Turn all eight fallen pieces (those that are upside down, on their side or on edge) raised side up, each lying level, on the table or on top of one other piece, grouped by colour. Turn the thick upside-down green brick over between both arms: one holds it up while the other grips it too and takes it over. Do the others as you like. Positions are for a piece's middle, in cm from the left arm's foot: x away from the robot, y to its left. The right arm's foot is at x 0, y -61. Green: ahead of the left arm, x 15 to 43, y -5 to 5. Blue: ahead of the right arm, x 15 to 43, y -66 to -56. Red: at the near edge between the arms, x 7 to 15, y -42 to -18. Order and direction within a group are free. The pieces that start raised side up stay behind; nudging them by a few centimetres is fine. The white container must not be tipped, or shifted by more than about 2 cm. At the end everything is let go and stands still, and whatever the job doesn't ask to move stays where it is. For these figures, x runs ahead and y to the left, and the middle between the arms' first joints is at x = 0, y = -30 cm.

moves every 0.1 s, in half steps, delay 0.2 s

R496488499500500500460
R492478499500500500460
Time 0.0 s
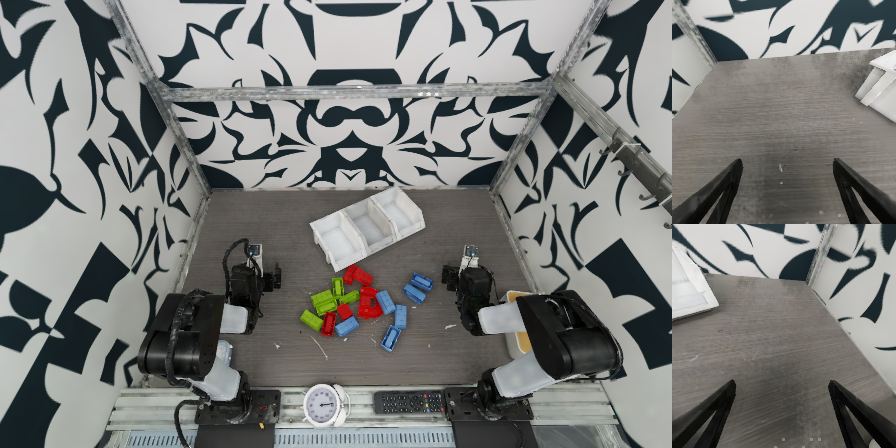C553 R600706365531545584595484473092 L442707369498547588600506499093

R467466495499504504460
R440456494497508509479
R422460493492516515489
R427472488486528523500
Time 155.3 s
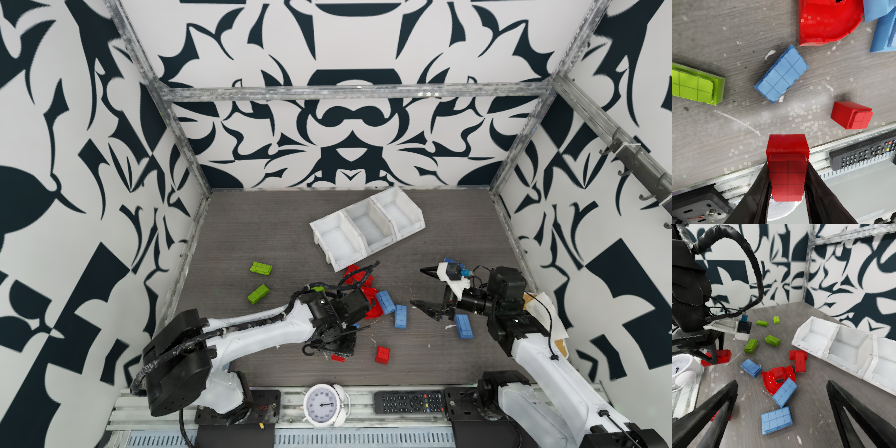C553 R551673333412524540542502591089 L502704304515599501596486478031

R503488504506494501500 L466528491498502523490
R505490505504494501500 L468530489496502523490
R505486505504494501500 L470532489495500521490
R503484506506494501500 L470528489495500519490
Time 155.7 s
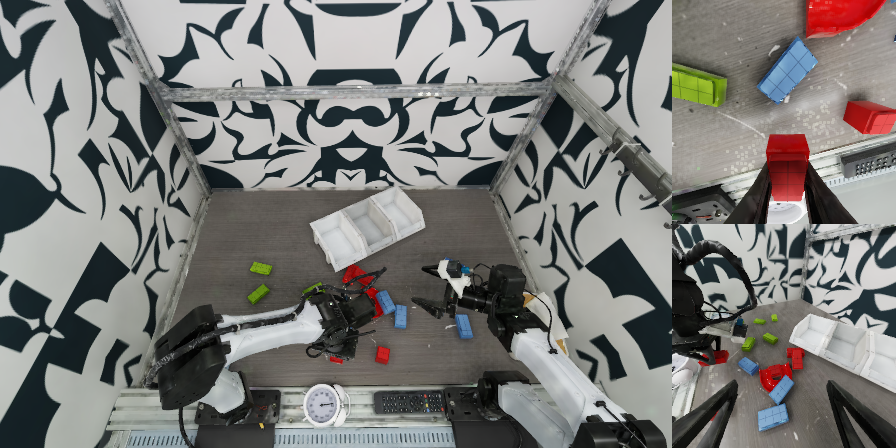C553 R553674335412525541543503590089 L501706304508600502596493474031

R498482500506494501500 L472522488495498517490
R495484497506492501500 L472518490494498515490
R495482497507492503500 L472518488494498515490
R495482497507494503500 L472518488494498515490
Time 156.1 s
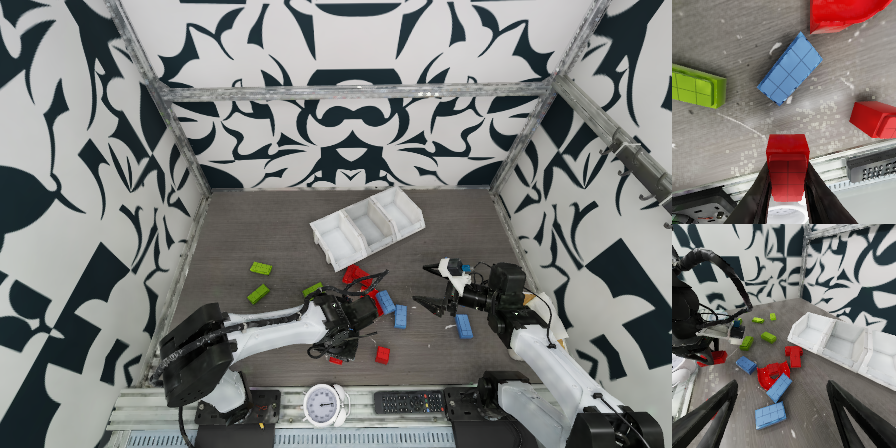C553 R554675336412526541543503590089 L501708304506600502596495473031

R497482496506494501500 L472518488494498515490
R498484498506494501500 L472516488494498515490
R498486498504496501500 L476512490496498511490
R499496496 L483508493497498509490
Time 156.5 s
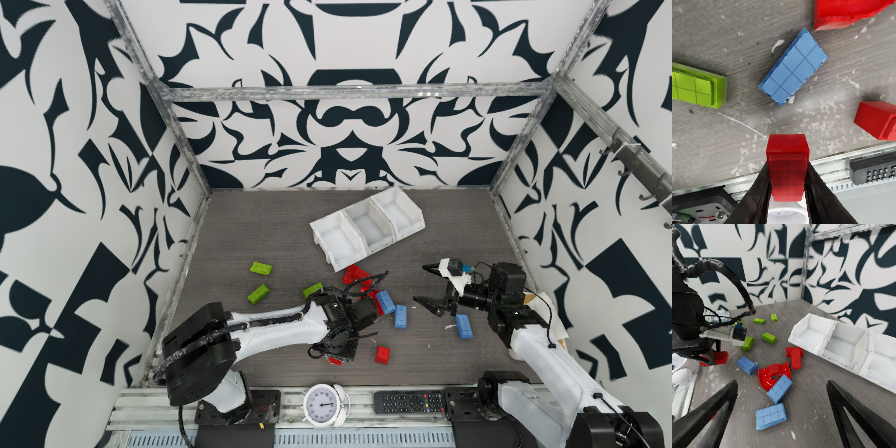C553 R553673336412525540542502591089 L500709304503600501596497473031

L487506494
L491504495
L493504497
hold
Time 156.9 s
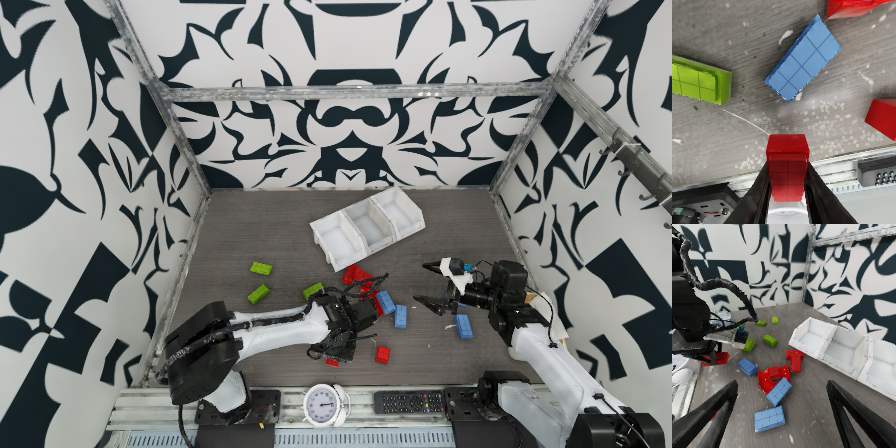C553 R553672336411523539540501592089 L498710303500600500596500473031

hold
hold
hold
L502510502
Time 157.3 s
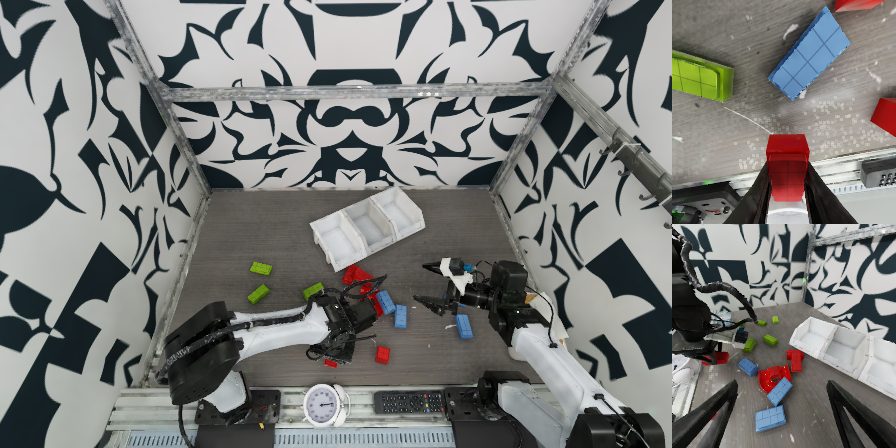C553 R553672336411524539540501592089 L498710303499600500597501474031

L502518500
L502534500
L507542503
L511540504
L515534506503500493490
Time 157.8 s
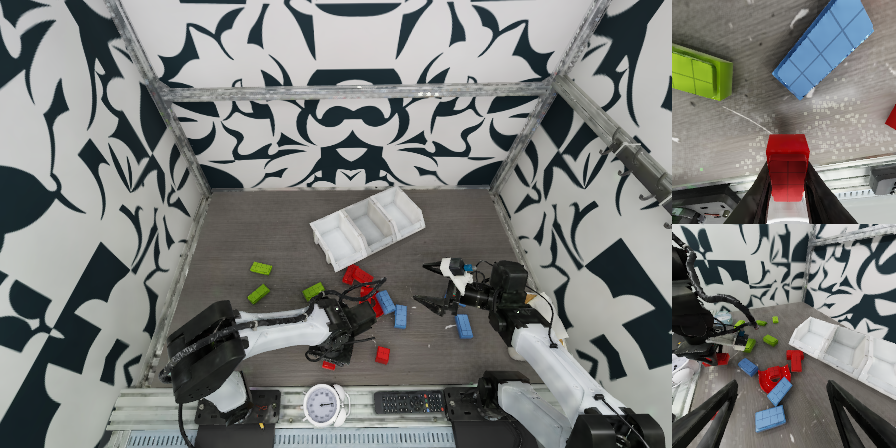C553 R553672336411523539540501592089 L496714302497600499597503474031

L517524507503500491490
L515516508503500491490
L513510506503500493490
L511504504
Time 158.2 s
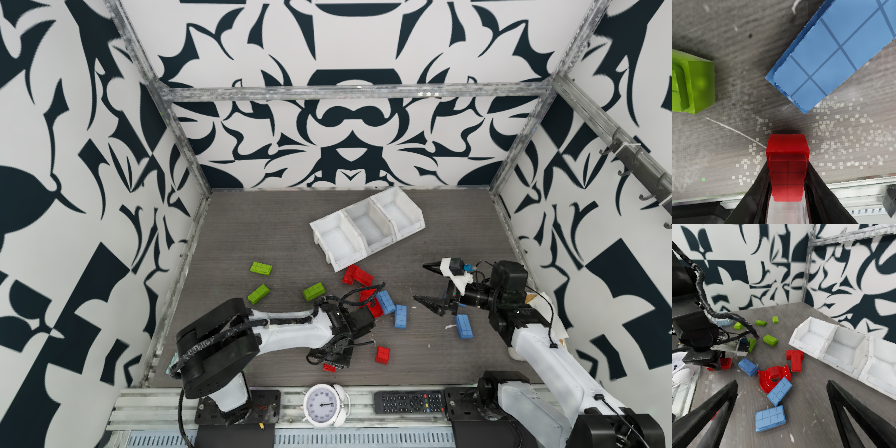C553 R553672336411523539540501592089 L496719302497600499597502474031

L509502505501500496527
L507502503502500498527
L507502503500500498518
L504502501
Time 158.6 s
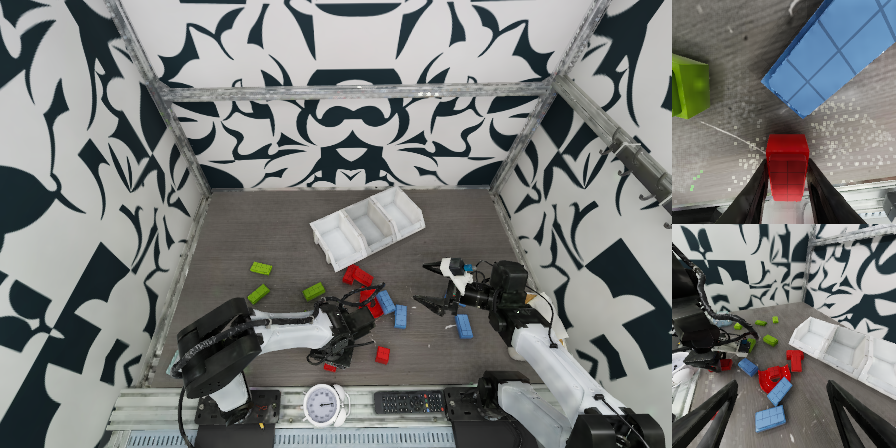C553 R553672336411523539540501592089 L497720302498600499597502474048

L504500501
L504498501
L502486502
L502476502
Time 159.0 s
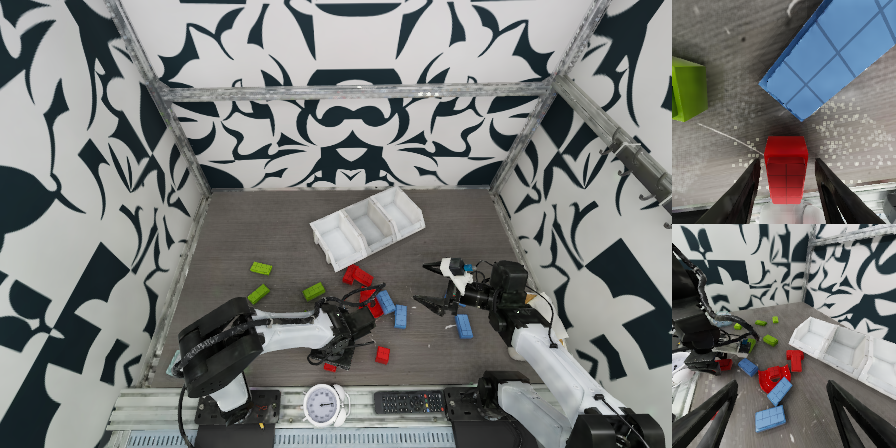C553 R553672336411523539540501592089 L497720302498600500597502474056

L497454519502494498500
L496430535503488495500
L492422560505478491500
L484426574505472491500
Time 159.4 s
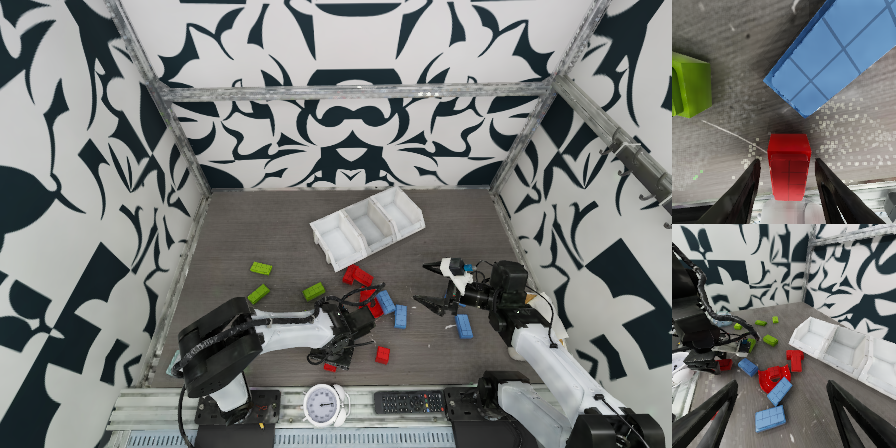C553 R553672336411523539540501592089 L496719303497600499597502476056

L478444564503474495500
L478454564504472497533
L479456570503472495533
L483458570505472495517
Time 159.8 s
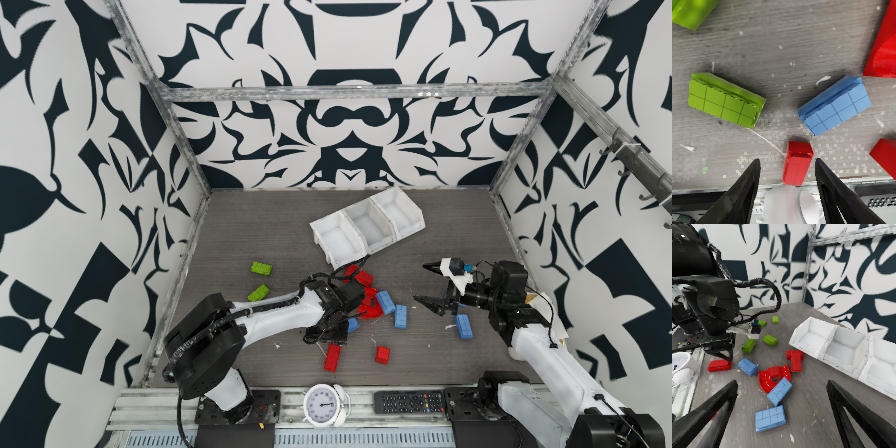C553 R553672336411523539540501592089 L494711314500600501600500492064

L480464576505470495500
L480470576503468495500
L482476572503470495500
L481478578503468495500
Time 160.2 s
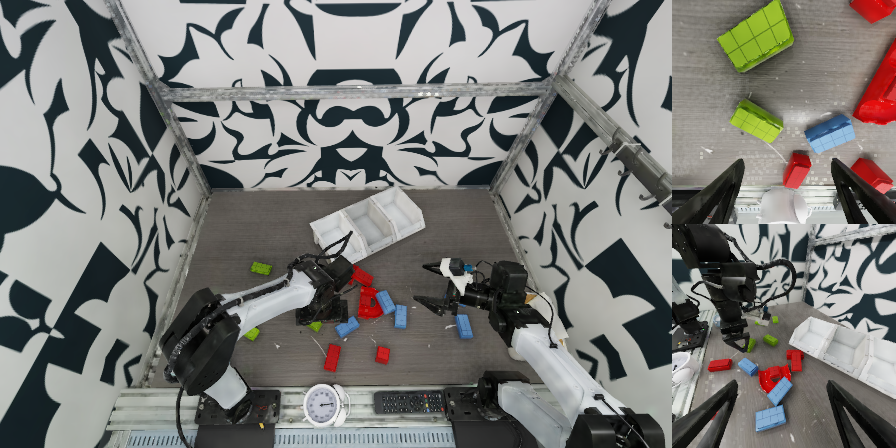C553 R553672336411524539540501592089 L490706324502600503600497508089

L483480578503468495500
L484480576503470495500
L485486567503472495500
L489488555503476495500
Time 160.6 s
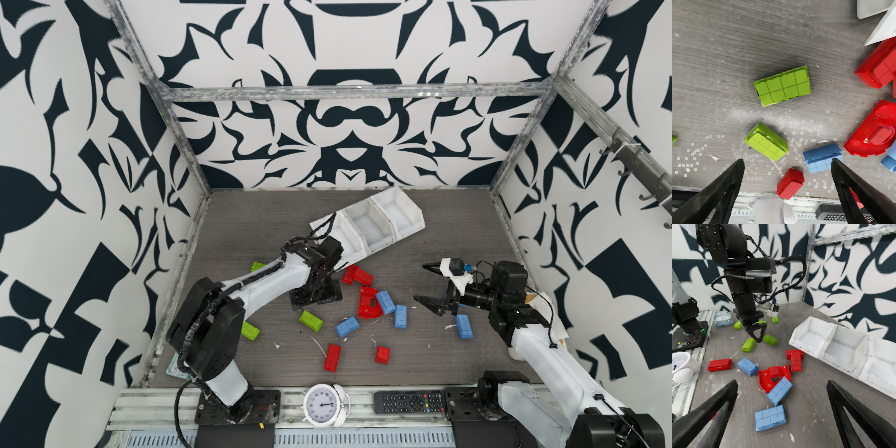C553 R553672336411524539540501592089 L486704336503600504597496525089

L492490548503478495500
L495490541503482495500
L496490539505484495500
L499488533505488495500
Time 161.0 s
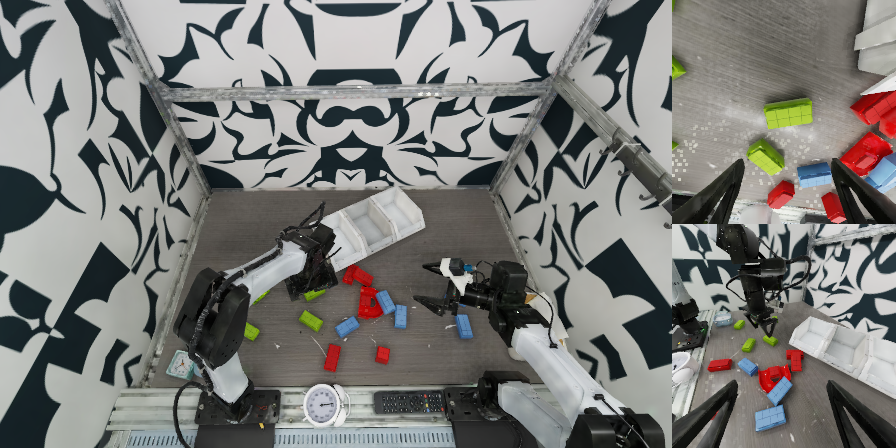C553 R553672336411524539540501592089 L483705344502600505593496537089

L503492528505490495500
L505496528505490495500
L505500528505490495500
L505502528505490495500
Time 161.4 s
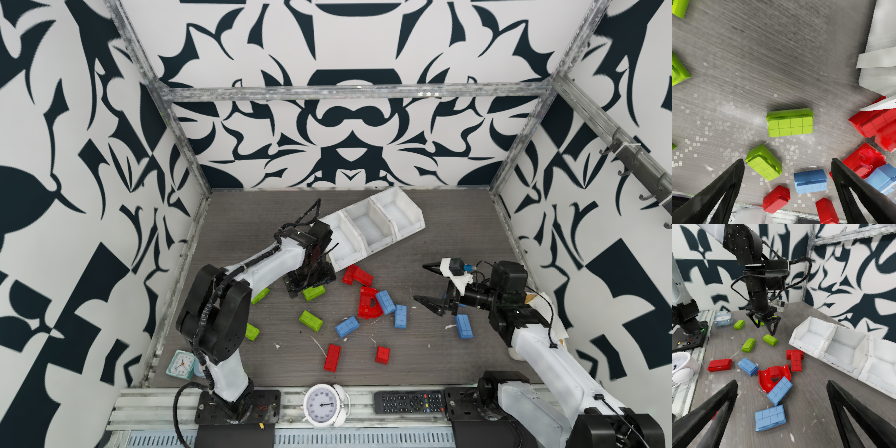C553 R553672336411524539540501592089 L482705346502600505591496542089

L504500526507492495500
L506496521505494495500
L505492517505496495500
L504494513503496495500
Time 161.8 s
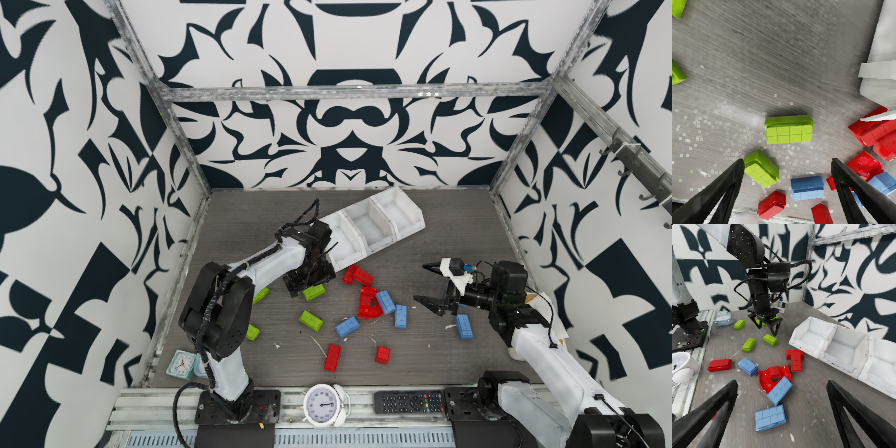C553 R553672336411524539540501592089 L482707348503600506589495545089

L504492513503496495500
L504494512
L504494510
L505494507
